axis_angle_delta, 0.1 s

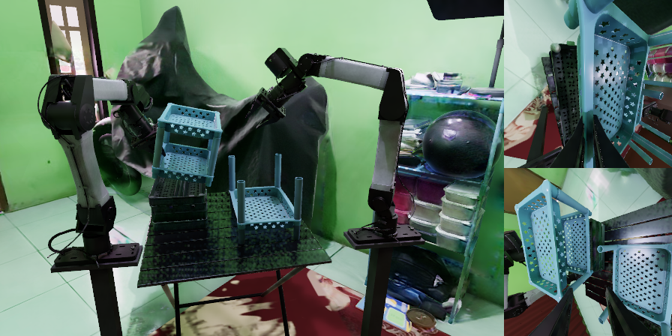R 224 -46 316, 31 64 -70, -1 -73 -68, 46. L 288 257 201, 25 -45 -86, -3 -89 46, 12. Camera -832 102 504, 94 -13 -31, -13 -99 0

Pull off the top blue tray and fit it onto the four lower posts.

right position: 1.7 4.2 2.4; rotation: 0.97 -0.20 -0.15 5.8; gripper: 4.5
left position: -1.3 -0.1 -1.1; rotation: 0.03 0.99 -0.12 4.1; gripper: 0.0
